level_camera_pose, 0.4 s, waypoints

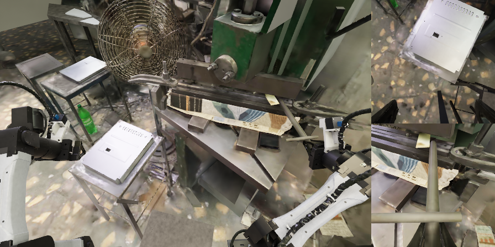R 382 485 360, -8 45 89, 99 -3 10, 18. L -410 554 378, -1 88 48, 100 0 1, 93. Camera 863, -1 73 68, 100 1 0
R595621340492545589599497510018 L398639345499588548600500501093

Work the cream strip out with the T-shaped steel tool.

R594621340489544589599499513000
